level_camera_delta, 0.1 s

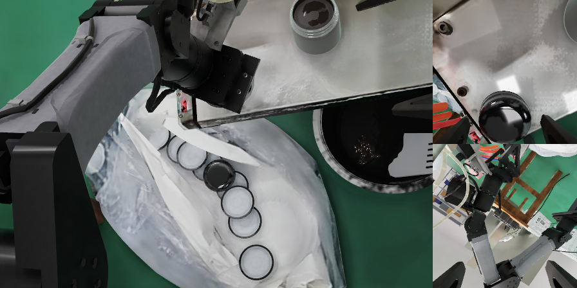R 31 459 219, -92 40 1, 25 60 -76, 90. L -170 678 317, 10 97 22, 90 0 -43, 80. Camera 1013, -24 92 31, 97 25 0

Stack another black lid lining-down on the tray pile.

R500500500500500500501 L497485493499500500501
